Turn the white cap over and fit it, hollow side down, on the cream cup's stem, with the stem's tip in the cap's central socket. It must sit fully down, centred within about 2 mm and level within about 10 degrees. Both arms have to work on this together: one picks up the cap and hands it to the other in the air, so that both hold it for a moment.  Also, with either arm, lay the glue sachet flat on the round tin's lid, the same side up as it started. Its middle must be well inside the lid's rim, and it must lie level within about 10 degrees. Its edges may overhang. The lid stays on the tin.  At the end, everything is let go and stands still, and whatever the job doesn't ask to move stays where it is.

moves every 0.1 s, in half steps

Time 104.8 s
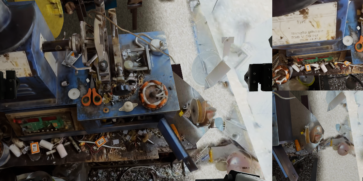C567 R591653328498590544600501503094 L413652323498587549600502500094

L504508521513498506468
L507516541527496509468
L519536550537494510483
L526534553547490509500
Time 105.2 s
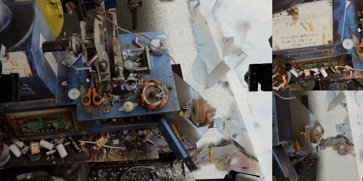C567 R591653328498590544600501503094 L416661326497585552600504499062

L517512546543488509500
L517508546544488505500
L521514547544488503500
L526528535538490500500
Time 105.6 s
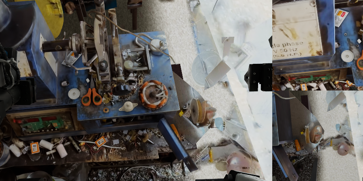C567 R591653328498590544600501503094 L422670329495578563600506500062

L530530534538490498500
L530524538543488497500
L530520536543488497500
L532522536543490495500
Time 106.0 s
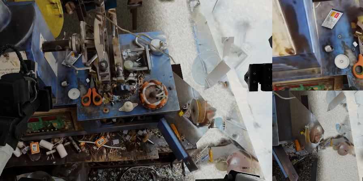C567 R591653328498590544600501503094 L429682331495571570600506501062

L532520536545488495500
L526512533543490495500
L528512533543490493500
L530510536546490489500
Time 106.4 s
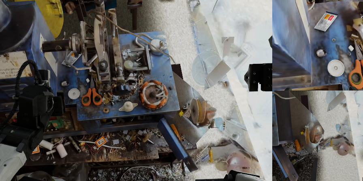C567 R591653328498590544600501503094 L434692333496564576600505501062

L525500531539490490500
L524504533537492490500
L524508537539490490500
L529522531537492490500
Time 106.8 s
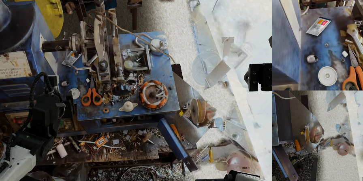C567 R591653328498590544600501503094 L440701335497555584600503501062

L527524529537494490500
L525506531540494488500
L523494531540494488500
L517478526536494488500
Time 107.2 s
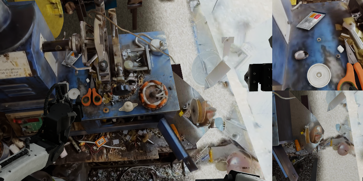C567 R591653328498590544600501503094 L444711336499550587600502500062

L510476519527494491500
L505478513519494492500
L501492506511494495500
L500504500504496496500
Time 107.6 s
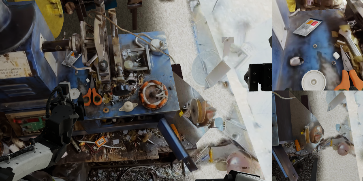C567 R591653328498590544600501503094 L446710338500544590600500500062

L498508498
L498508496502496500500
L498508496
L498508496502498500500
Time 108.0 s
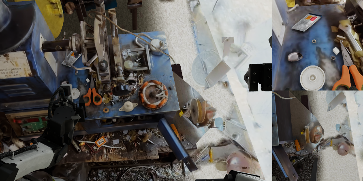C567 R591653328498590544600501503094 L447713337500545589600501500062

L496506498
hold
L498494502504496498500
L498492502504496498500
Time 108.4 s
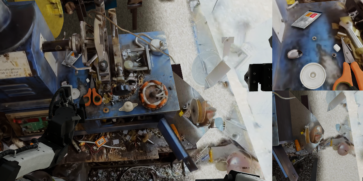C567 R591653328498590544600501503094 L446714337500546589600501500062

L498494502504496498500
L496494502504496498500
L496494502
hold
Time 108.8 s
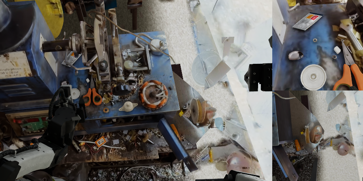C567 R591653328498590544600501503094 L446714337499545589600501501062

hold
hold
hold
hold
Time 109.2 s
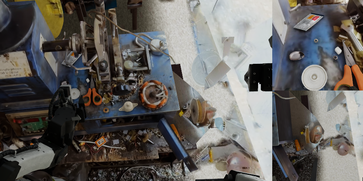C567 R591653328498590544600501503094 L446713337498545590600501502062

L497498530506496497460
L493494560511490493460
L496490556511492495462
L490484573515486494482
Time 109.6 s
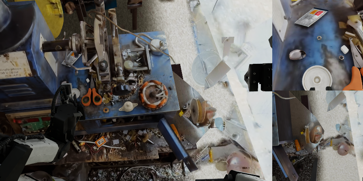C567 R591653328498590544600501503094 L445717341495546589600501505007

L485486583515484496493
L479500580510482497500
L477510580506484499500
L479516580504486498500
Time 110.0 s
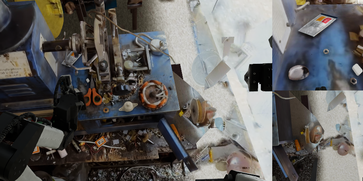C567 R591653328498590544600501503094 L442720349489545589599501512001

L484512567502490498500
L484502567502492498500
L486492571502494498500
L486492585
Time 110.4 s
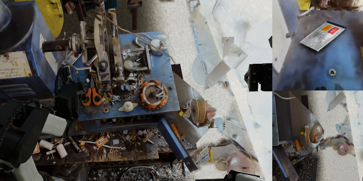C567 R591653328498590544600501503094 L440722361484543589598500518001

L487502583500498500500
L494512554
L495518544494506501500
L495518544494506501500
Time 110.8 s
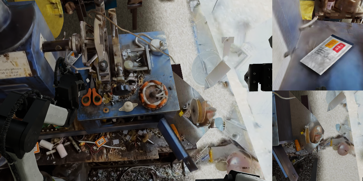C567 R591653328498590544600501503094 L437722369481541589598499522001

L497512542496506502500
L497514542496506504500
L498516536496506504500
L498516534496506504500
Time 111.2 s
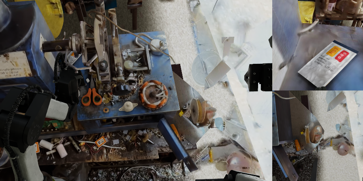C567 R591653328498590544600501503094 L436723373480541589597499522001

L496512532496506502500
L499510530498506502500
L499506528498506502500
L499514524496506502500
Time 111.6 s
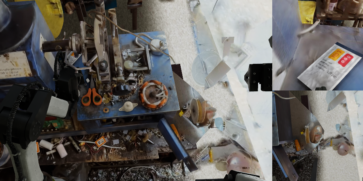C567 R591653328498590544600501503094 L435724376479541589597499523001

L502516520496508502500
L502518520496508502500
L502516516496508502500
L500514514496506502500
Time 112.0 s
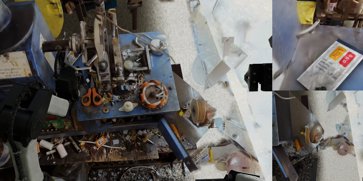C567 R591653328498590544600501503094 L435725377479540589597499523001

L501514512496506502500
L501514512496506502500
L501514512494506501500
L501514510494506501500
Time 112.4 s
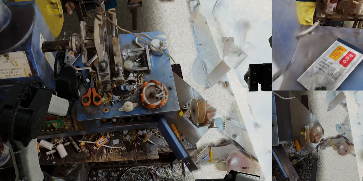C567 R591653328498590544600501503094 L435725378480540589597499523001

L501514508494506501500
L504512502494506501500
L504512500494504501500
L502512496494502501500
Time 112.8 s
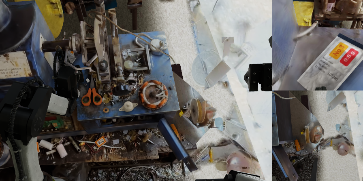C567 R591653328498590544600501503094 L435725379481540590598500521001

L502512496
L501512494
L501510494
L501510494
L501510494
L501510494
L501510494
L501510494
L501508494
L500506496
L500506496
L500506496
L500506496
L500506496
L500506496
L503508494498498502500
L505510492498496504500
L511512491496496504500
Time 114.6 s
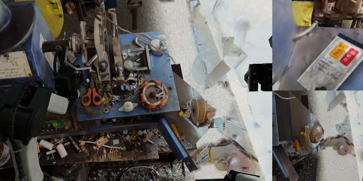C567 R591653328498590544600501503094 L435725379481541589598500521001

L517514490496496504500
L526514487494496503500
L530514483494498501500
L530512479494498499500
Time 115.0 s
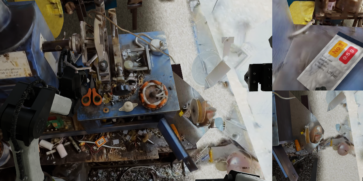C567 R591653328498590544600501503094 L438725378479541589598502522001

L531510477494500497500
L529510473494500495500
L528508467494502495500
L517506470494502495500
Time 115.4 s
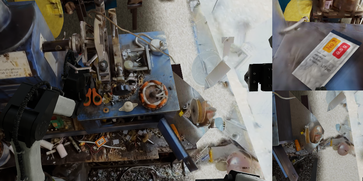C567 R591653328498590544600501503094 L442726377481542589598501521001

L509506473
L505494476
L503482476494500499500
L502480478
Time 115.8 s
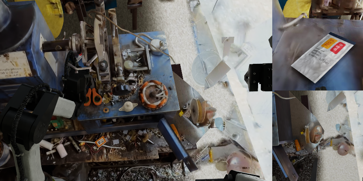C567 R591653328498590544600501503094 L443726374481544588598502520001

L502476484500498498500
L501478488504496496500
L501478488506496497500
L499474476506496497500
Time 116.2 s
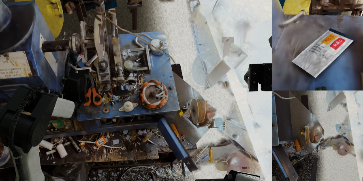C567 R591653328498590544600501503094 L443726373481546587598503519001

L498474464504496496500
L497472455504496496534
L496468459504494496534
L496468465506494497518
